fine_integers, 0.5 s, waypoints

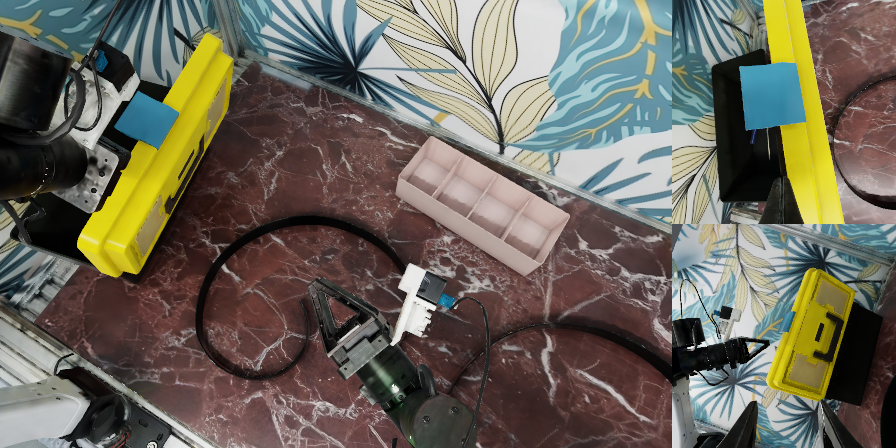R 278 65 267, 36 92 17, 34 4 -94, 41. L 280 342 340, 52 27 -81, 4 -96 -29, 0. Camera 166 -20 748, 36 21 -91, 48 -88 -1
27786,6521,26651,-14183,470,-5688,4104,28036,34152,33992,-27430,570,-7747,0

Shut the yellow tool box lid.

27791,6525,26659,-14172,462,-5699,4156,31876,29451,30642,-25889,641,-7417,34
